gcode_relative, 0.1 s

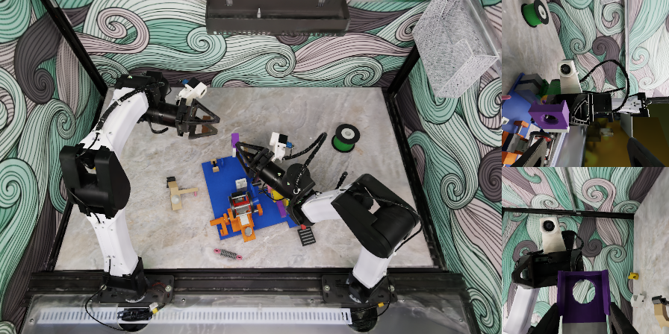R 333 25 211, 61 78 14, 12 8 -99, 43. L 364 90 276, -13 -97 -19, -23 -16 96, 74. Camera -90 0 890, 48 -1 -88, 0 -100 1

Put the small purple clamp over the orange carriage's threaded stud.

T1 G91 G1 X-0.5 Y-0.1 Z5.2 A0.6 B-0.6 C0.1 S0.0
T2 G91 G1 X0.5 Y-0.1 Z-1.2 A0.3 B-0.7 C-0.2 S73.4
